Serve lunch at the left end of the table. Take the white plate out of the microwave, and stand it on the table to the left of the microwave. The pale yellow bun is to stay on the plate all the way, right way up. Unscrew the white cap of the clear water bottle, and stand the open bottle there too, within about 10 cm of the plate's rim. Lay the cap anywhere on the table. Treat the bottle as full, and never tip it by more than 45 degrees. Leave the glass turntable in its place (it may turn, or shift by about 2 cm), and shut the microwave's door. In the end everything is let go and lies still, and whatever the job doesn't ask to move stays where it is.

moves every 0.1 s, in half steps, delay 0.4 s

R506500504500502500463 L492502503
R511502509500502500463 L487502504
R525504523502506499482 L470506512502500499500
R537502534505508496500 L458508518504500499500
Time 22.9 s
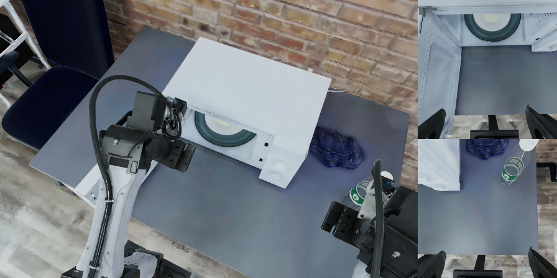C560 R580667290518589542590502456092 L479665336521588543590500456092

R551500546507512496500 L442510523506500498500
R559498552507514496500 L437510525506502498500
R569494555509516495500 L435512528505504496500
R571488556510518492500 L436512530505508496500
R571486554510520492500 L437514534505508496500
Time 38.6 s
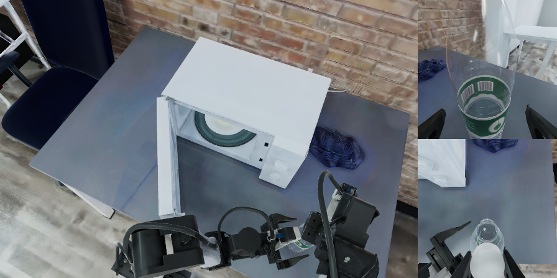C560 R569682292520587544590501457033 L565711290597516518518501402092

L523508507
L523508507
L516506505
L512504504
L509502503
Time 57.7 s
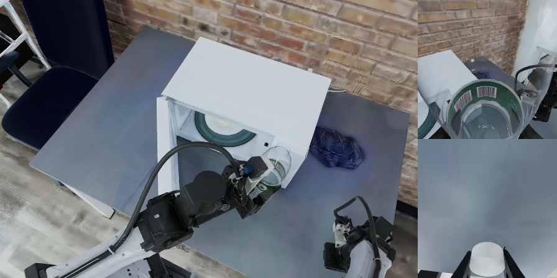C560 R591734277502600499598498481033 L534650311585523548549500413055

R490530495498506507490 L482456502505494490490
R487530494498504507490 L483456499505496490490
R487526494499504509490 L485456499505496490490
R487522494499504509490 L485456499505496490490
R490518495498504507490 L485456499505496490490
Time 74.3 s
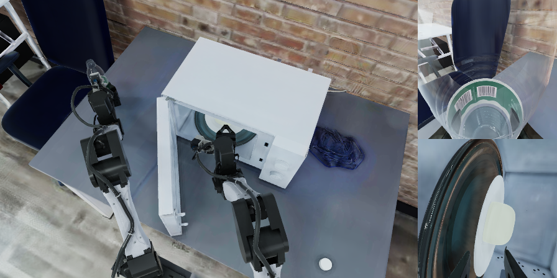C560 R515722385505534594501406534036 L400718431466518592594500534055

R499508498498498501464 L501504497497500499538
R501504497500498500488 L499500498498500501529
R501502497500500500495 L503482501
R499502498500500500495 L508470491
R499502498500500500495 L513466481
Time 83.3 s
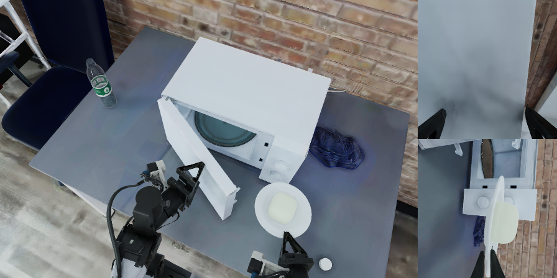C560 R552700291495527596506404528005 L496688330562522575516402515091

R495432504517496488495 L528532547489488506500
R495432504517496488495 L525532544489488506500
R497432503517496488496 L523532543489490506500
R497432503517496488495 L525530544491490505500
R495432504517496488495 L522530541491492505500
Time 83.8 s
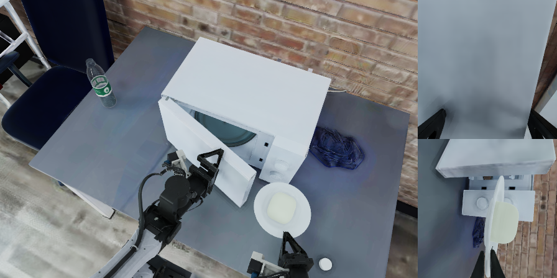C560 R551699291494527596505404527005 L509689340560519578512402514092

R497432503516496486496 L518532534489492506500
R497432503516496486496 L515534531489494506500
R497432503517496488496 L511534528489494506500
R497432503515498489496 L507536521489494506500
R497432503515498489496 L507536521490494508500
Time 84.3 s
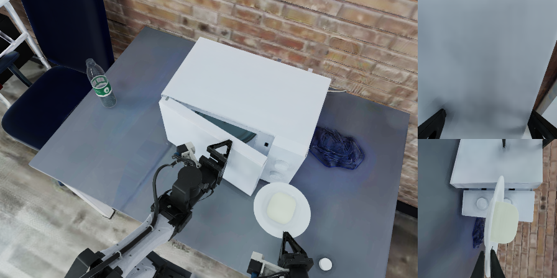C560 R551699291494527596505404527005 L514689347559518579511402514092

R497432503515498489496 L509536520490494508500
R499430504517498488495 L510534524490494508500
R499430504517498488496 L509534522490494508500
R497430503517498488496 L509534520490496508500
R497432503517498488496 L505534515490496508500
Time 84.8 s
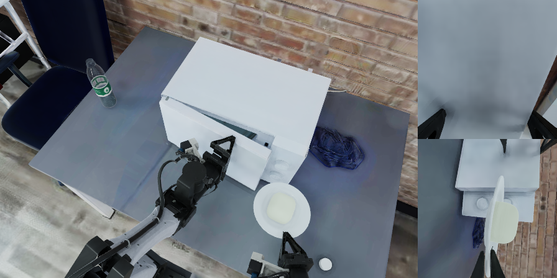C560 R551699291494527596505404527005 L516689350558517579510401514092

R497432505517498488496 L504534511490496508500
R499430504517498488496 L504534511490496508500
R499432504517498488496 L504534511490496508500
R499432504517498488496 L504534511490496508500
R497432503517498488496 L501534510490496508500
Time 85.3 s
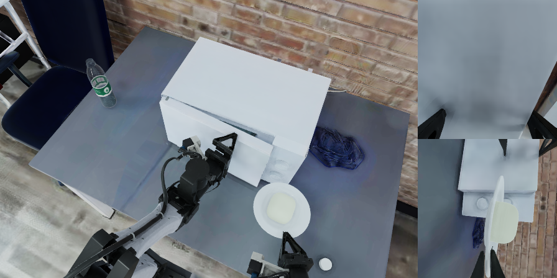C560 R551699291494527596505404527005 L518689352558517580510401514092

R497432503517498488496 L501534510490496508500
R497432505517498488496 L500534506489496506500
R499432504515498489496 L500534506491496505500
R499432504515498489496 L500534506491496505500
R499432504517498488496 L499534504490496508500
R497432505515498489496 L499534504490498508500
R497432505515498489496 L499534504489498506500
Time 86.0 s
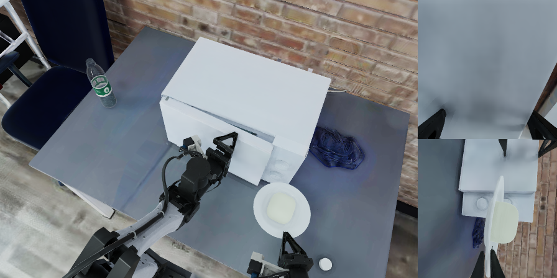C560 R551699291494527596505404527005 L518689353558517580510401514092

R499432504517498488496 L499532504491498505500
R499432504517498488496 L499534504490498508500
R499432504515498489496 L499534504490498508500
R497432505515498489495 L499534504489498506500
R497432505517498488496 L499532504489498506500
R499432504517498488496 L499534504490498508500
R499432504515498489496 L499534504489498506500
R499432504515498489496 L499532504491498505500
R499432504515498489496 L499534504490498508500
R499432504517498488496 L499534504490498508500
R497432505517498488496 L499534504489498506500
R497432503515498489496 L499532504489498506500
R497432505515498489496 L499526504491498505500
R499432504517498488496 L500518506491498505500
R499432504517498488496 L501508510493498504500
R499432504515498489496 L502496512
R497432505515498489496 L504494511496498501500
R497432505517498488496 L503494509
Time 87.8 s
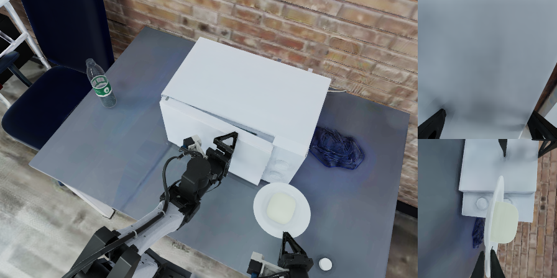C560 R551699291494527596505404527005 L518689353557517580510401514092

R499432504517498488496 L505492515
R499432504515498489496 L507490521
R499432504515498489496 L509488522
R499432504517498488496 L509488522
R499432504517498488496 L509486522502500499500
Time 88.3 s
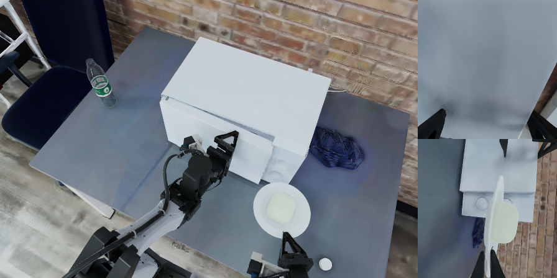C560 R551699291494527596505404527005 L518689354557520580511402516092

R497432505515498489496 L508488518
R497432503515498489496 L505488515
R499432504517498488496 L504488513
R499432504517498488496 L504488511
R497432505515498489496 L504488511
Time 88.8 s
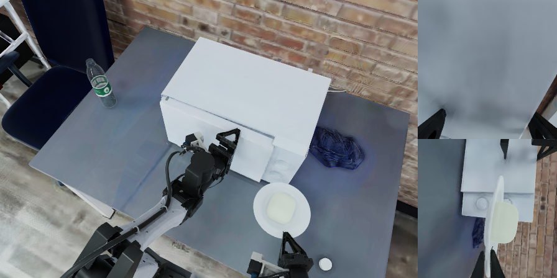C560 R551699291494527596505404527005 L520689356557521580512402517092

R497432505515498489496 L504488513
R499432504517498488496 L504488511
R499432504517498488496 L504488511
R499432504515498489496 L504488511
R497432505515498489496 L504488511
R497432505517498488496 L504488511
R499432504517498488496 L503488509
R499432504515498489496 L503488509
R499432504515498489496 L503488509
R499432504517498488496 L503488509
R499432504517498488496 L503488509
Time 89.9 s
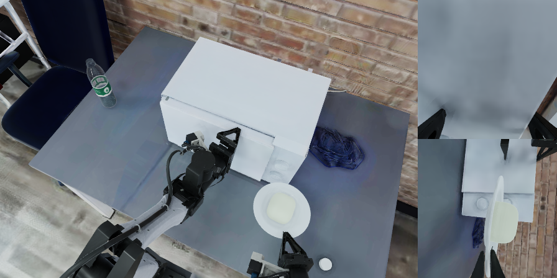C560 R551699291494527596505404527005 L520689356557521580512402517092

R497432505515498489496 L503488509
R497432503515498489496 L503488509
R499432504515498489496 L503488509
R499432504517498488496 L503488509
R499432504517498488496 L503488509
R497432505515498489496 L503488509
R497432505515498489496 L503488509
R499432504517498488496 L503488509
R499432504517498488496 L503488509
R499432504515498489496 L501486502
R497432505515498489496 L499486496
R497432505517498488496 L492482482
R499432504517498488496 L486480465
R494432508515496489496 L479480444503504497500
R487434513517492488496 L474494429502508499500
R471434527517484488496 L479514418498514501500
R461438536516478491496 L486518414498520501500
R450448546513474494496 L492524412499528503500
R446452554511472496496 L497526408499532503500
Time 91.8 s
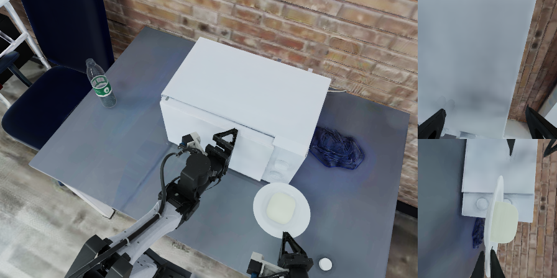C560 R550699291493527596505404527005 L517684352557518580511402515092

R446454554511474496496 L499526408499536503500
R453456549510478499496 L497526408499536503500
R469448540512484498496 L497526408499536504500
R479442532514490497496 L496528411499534504500
R491434524518494496496 L500522437501526502500
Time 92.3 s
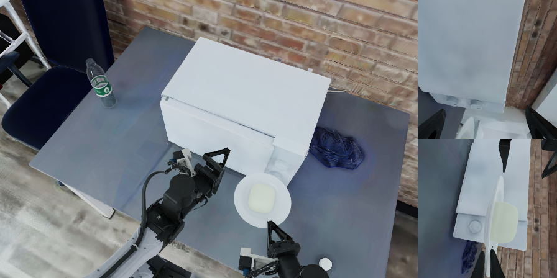C560 R540698298474525593497403525005 L512685336564519574512402515092

R497424522522498495496 L500522443501524502500
R500424519522500497496 L499528446499524504500
R500424519522500495496 L496526444499524503500
R500426519520500496496 L501522458501520502500
R499428517520500496496 L504522461501518502500
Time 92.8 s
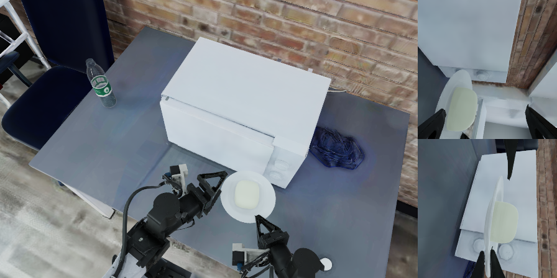C560 R534701302464528589495404529005 L509686321576518562513402512092

R501426516520500497496 L503524465499516504500
R501428516520500497496 L502524468499514504500
R501428516520500497496 L501522470499514503500
R501428516520500496496 L501520472499514503500
R501428516520500496496 L501522472499512503500
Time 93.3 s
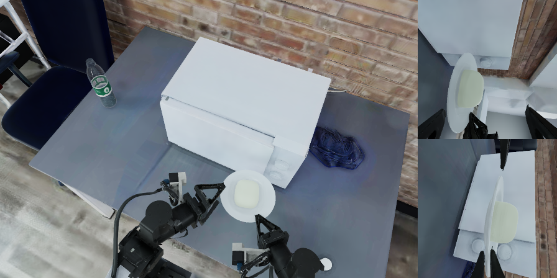C560 R534701303464528589495404528005 L508688314581518555515402511092

R501428516520500496496 L501522472499512503500
R501428516520500496496 L503520478501512502500
R501428516520500496496 L505520484499510503500
R501438515518500496496 L504522488499508503500
R501458510512500498496 L503520491499506503500
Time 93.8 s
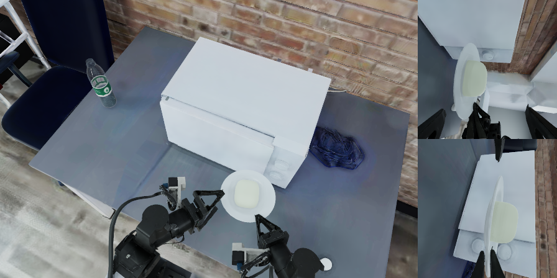C560 R534701303464528589495404528005 L507688310584519552516402510092

R499478504 L503520491499506503500
R501486502 L503520491499506503500
R501486504 L503520491499506503500
R501486504 L503520491499506503500
R501486502 L504520492499506503500
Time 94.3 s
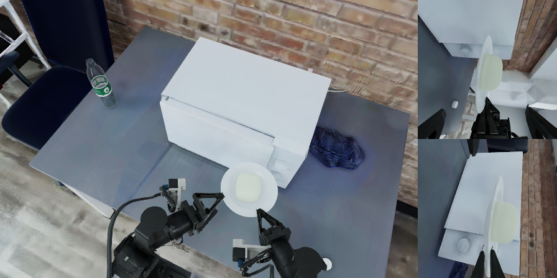C560 R534694304464522591493402521005 L507688308585518550516402510092

R501486502 L504522492499506504500
R501486504 L502516493
R501486504 L501514496
R501486502 L501512496
R501486504 L503510495
R501486504 L503510495
R501486502 L503510495
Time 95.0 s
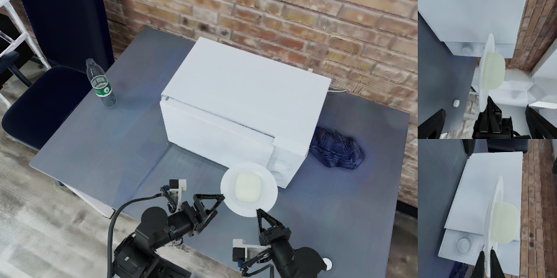C560 R534694304464522591493402521005 L507690308585519549517402509092

R501486502 L503510495
R501486504 L503510495
R501486504 L501510496
R501486504 L501510496
R501486502 L503510495
R501486502 L503510495
R501486504 L503510495
R501486504 L503510495
R501486502 L503510495
R501486504 L503510495
R501486504 L506514500498502501460
R501486502 L509518503500502500460
R501486502 L516524509498502501470
R501486504 L522532514495502504488
R501488504 L521534512493500504494
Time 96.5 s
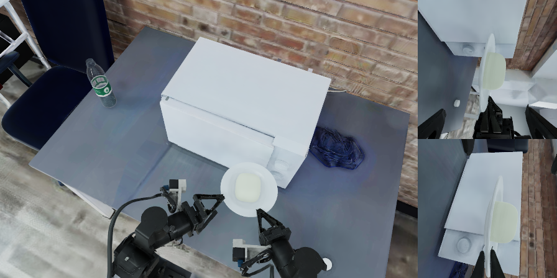C560 R534694304464522591493402521005 L507690308585519549517402509081

R501486504 L518530511495498504500
R501486502 L516522509
R501486502 L515520512494498502500
R501486504 L513520513494498502500
R501486504 L514520510494498502500
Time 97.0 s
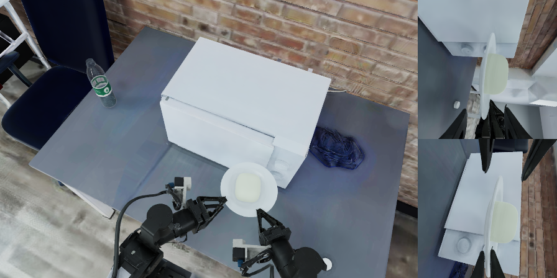C560 R534694304464522591493402521005 L511691310586518547516402507041

R501486502 L515518508494498502500
R501486502 L510518505494498502500
R501486504 L503518503494498502500
R501488504 L501514502
R501486502 L502512499
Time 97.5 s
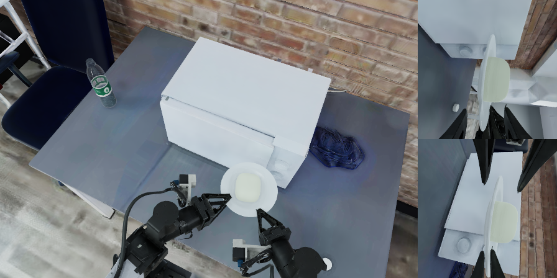C560 R534694304464522591493402521005 L514692312586518547516402507041

R501486502 L502512499
R501486502 L502512499
R501488504 L502512499
R501488504 L502512499
R501488502 L502512499
R501488502 L502512499
R501488502 L502512499
R501488502 L500510500
R501488502 L500504500
R501492502
R501494502
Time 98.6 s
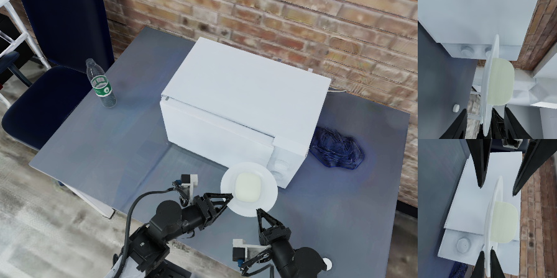C560 R534693304464522591493402521005 L514693312586519547517402509041

R501494502
R501494502
R501494502
R501494502
R501494502
R501494502
R501494502
R501494502
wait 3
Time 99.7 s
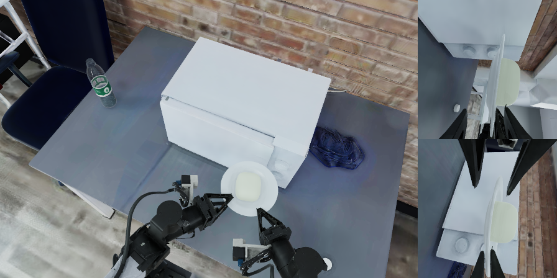C560 R534693305464521591493402520005 L514694312586520547517402510041

hold
L500492500500500500460
L500484500500500500460
L500488500499500503486
R502496499 L499490498
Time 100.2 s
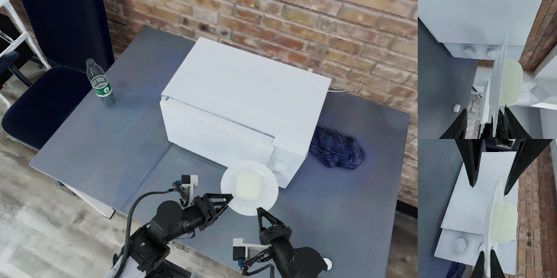C560 R534692305464520591493402519005 L514694312586520547517402510041

R502496499 L499488498
R502496499 L500488500
R502496499 L502488499
R502496499 L501488497
R502496499 L500488500
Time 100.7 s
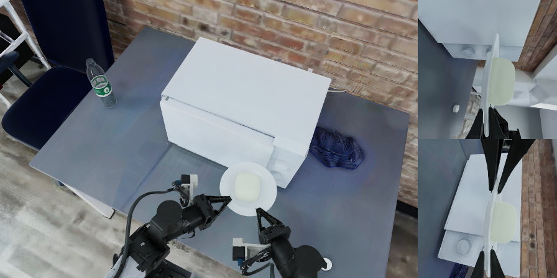C560 R534693305463522590494403522005 L514693313586520548517402510005

R502496499 L500488500
L499488498
L499490498
L500490500
L500490500
L499492498
L499492498
L499492498
L500492500
L499492498
L500494500
L500494500
L500494500
L500494500
L500494500
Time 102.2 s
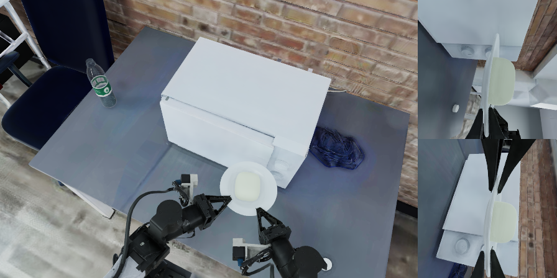C560 R534693305464521591494402520005 L514692312586520548517402510005

L499494498
L499494498
L500494500
L500494500
L500496500
R500502500500500500536 L500494500
R500502500500500500536 L500496500
R500506500496500501522 L500492500
R499514498492500503500 L503482501507500496496
R499514498492500503500 L503482501507500496496
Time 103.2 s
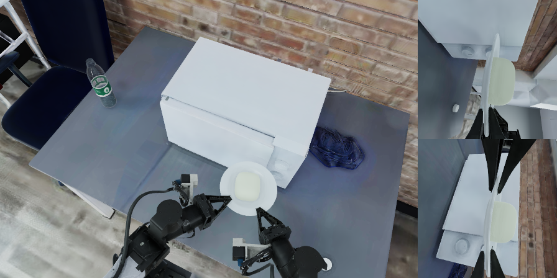C560 R534692305464521591494402520011 L514693312585520548518402510005

R499514498492500503500 L503482501507500496496
R499514498492500503500 L501482502505500496496
R499514498492500503500 L501482502505500496496
R501514496492500503500 L493482504507496496496
R501514491492500503500 L487482506507492496496
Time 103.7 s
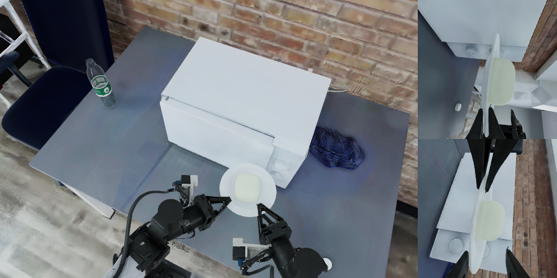C560 R534690305464518592492402516040 L514694312585523547519403512005

R504514482491500503500 L466482513507482496496
R509512476491500503500 L448482522507472496496
R508508472493498504500 L430482532507462496496
R504510469493494504500 L420482537507454496496
R499514473493492504500 L414482539507452496496
R495512478493492504500 L412480540509450495496
R489514485491490505500 L410478539509450495496
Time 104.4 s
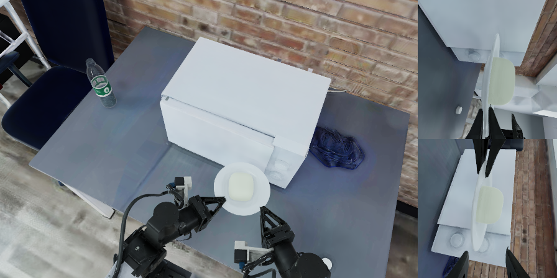C560 R536689302467518593492402516040 L509694313581523554519403514005

R489516491492492507500 L411476536509452495496
R489516493492494507500 L411476536509452495496
R492518494492494507500 L412474534511454494496
R492520494492496507500 L417478534511460496496
R494520496490496508500 L420486537509464497496
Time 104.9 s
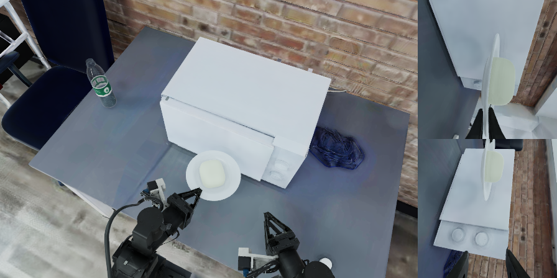C560 R537688299467518593491402516040 L492695320560524577515403520005

R494520496490496508500 L429496540508474499496
R494522496490496508500 L441510543504482501496
R494522496490496508500 L445522544503488501496
R494522496490496508500 L449522542503490501496
R494522496490496508500 L449522542503490501496
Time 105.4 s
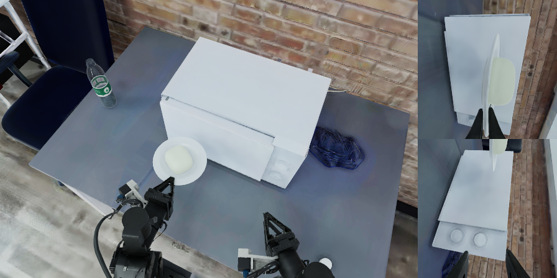C560 R537688298466517592491402515040 L473694328530521593506402520005

R495522497490496508500 L449522542501488502496
R495522497490496508500 L445524544501488502496
R495522497490496508500 L441524543501486502496
R495522497490496508500 L438524542501484502496
R495522497489496506500 L440524541501484502496
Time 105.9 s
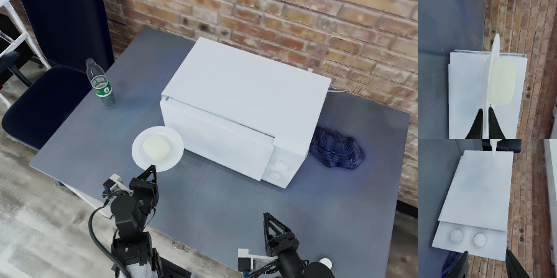C560 R537688298466517592491402515040 L459698339515520597502402520005

R495522497489498506500 L436520542503482503496
R497516497493498504500 L430516544503478503496
R497512499495498504500 L432508550505478503496
R497512499495498504500 L435498558508478504496
R497512499495500504500 L445490569510482505496
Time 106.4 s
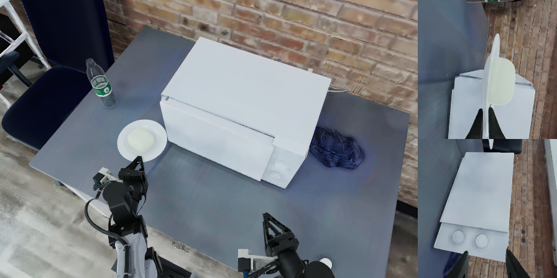C560 R537689298465518592492402517040 L446705349504522597499403522005

R497512499495500504500 L458490575510484505496
R499512498495500504500 L474496580508488504496
R499512498495500504500 L491498585508492504496
R497512499495500504500 L496498588509494503496
R497512499495500504500 L496498590509494503496
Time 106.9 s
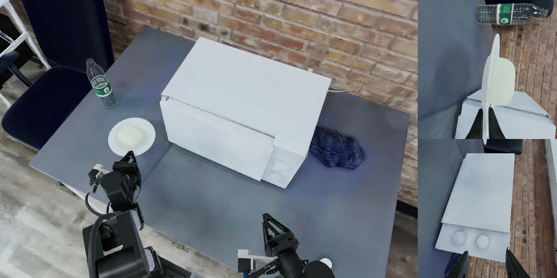C560 R536689298464519592492402517040 L436714359493526596496403526005

R497512499495500504500 L496500590509494503496
R499512498495500504500 L498500589511494503496
R499512498495500504500 L498498589511494503496
R497512499 L500500589509494501496
R497512499495500504500 L499500587509494501496
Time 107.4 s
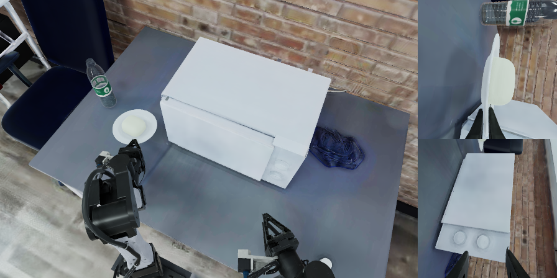C560 R536689298464519592492402517040 L437721374491529595496404529005

R499512498 L500502582509494501496
R499512498495500504500 L496496558507494502496
R497512499495500504500 L496496550504494501496
R497512499 L495494548504496501496
R499512498 L496490546506496500496
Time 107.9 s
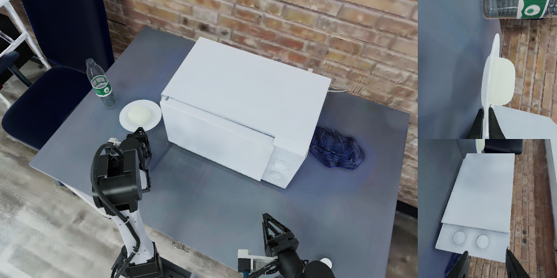C560 R536689298464519592492402517040 L439728391490530595497404529005

R499512498 L498494539504498501496
R499512498 L497494535502498499496
R499512498495500504500 L496492533
R497512499 L497484528506498500496
R497512499495500504500 L498484526506498500496
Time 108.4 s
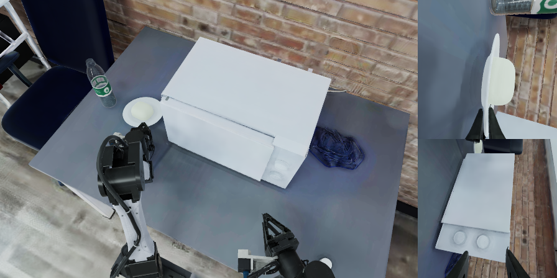C560 R536689298464519592492402517040 L439733398489533594496406533005

R499512498495500504500 L498488526504498501496
R499512498495500504500 L498492526502498499496
R497512499 L497494522
R497512499 L498498520
R497512499 L497502518500498500496
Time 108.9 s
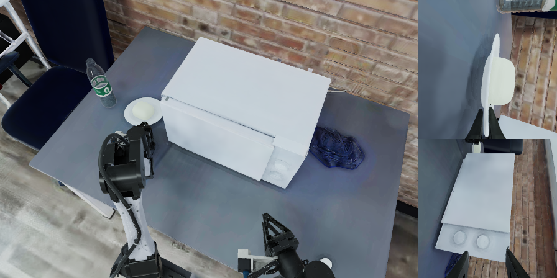C560 R536689298464519592492402517040 L439736401489536593496407536005

R499512498495500504500 L498502513
R499512498495500504500 L499500511
R499512498 L498500507
R497510499 L498502507
R497510499 L498502507
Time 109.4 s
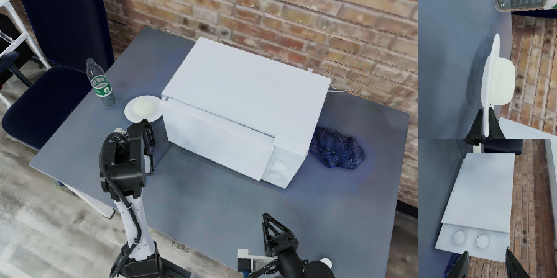C560 R536689298464519592492402517040 L439736403488536592495407536005

R499510498 L498502507
R499510498 L498502507
R497510499 L498502507
R497510499 L497502505
R499510498 L499500503
R500510500
R499510498
R499510498
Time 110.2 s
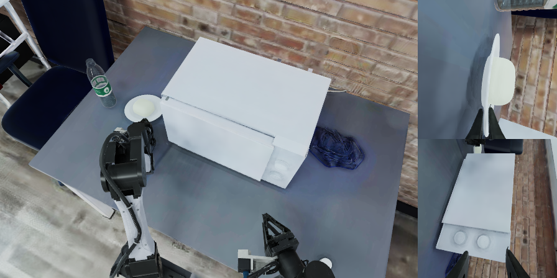C560 R536689298464519591492402517040 L439736404488536592495407536005

R497510499
R497510499
R499510498
R500510500
R499510498
R497510499
R497510499
R499510498
R500510500
R499510498
R499510498
R497510499
R497510499 L500500500500500500538
R499510498 L500500500500500500538
R500510500 L501498502502500499523
R499510498 L501492504
R499510498 L501492504
R497510499 L501492504
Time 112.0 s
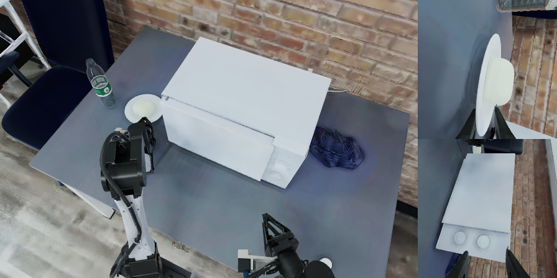C560 R536689298464519591492402517040 L439736404488537592495407537030

R497510499 L503492503
R499510498 L501492504
R500510500 L502492499
R499510498 L503492495
R499510498 L505490484
R497510499 L506490475
R497510499 L509486457
R499510498 L510472448
R500510500 L511452439
R497510499 L510430442
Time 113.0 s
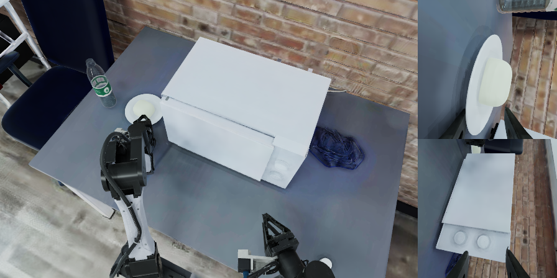C560 R536689298464519591492402517040 L439737404487537592495407536042

R499510498 L509414451507502502500
R499510498 L509408457507502502500
R497510499 L507430464
R497510499 L506446468
R499510498 L505466477
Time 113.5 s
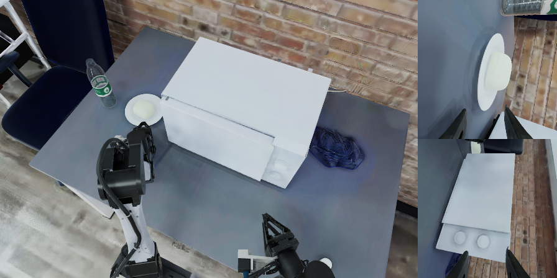C560 R536689298464519591492402517040 L440733394487539591494408538042

R500510500 L504482482
R499510498 L504486486
R499510498 L506488485
R497510499 L504488486
R499510498 L504488486
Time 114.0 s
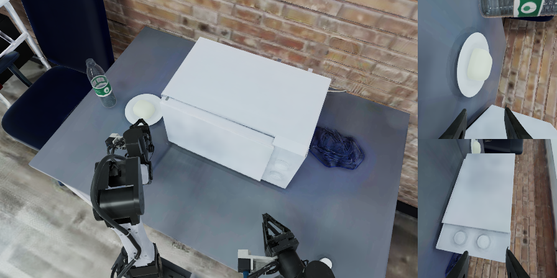C560 R536689298464519591492402517040 L441722390487537592494407537042

R499510498 L504488486
R497510499 L504488486
R497510499 L504488486
R499510498 L503486491
R500510500 L503488495
R499510498 L503494497
R499510498 L503500497
R497510499 L503500497
R497510499 L503500497
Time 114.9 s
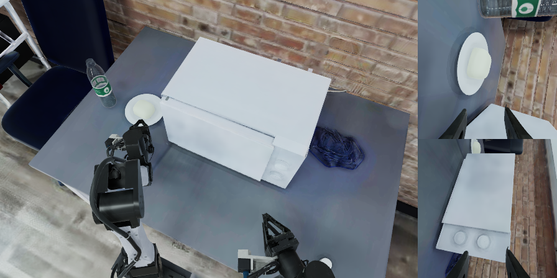C560 R536689298464519591492402517040 L441721389487536592494407536042

R499510498 L503500497
R500510500
R499510498
R499510498
R497510499
R497510499
R499510498
R500510500
R499510498
R497510499
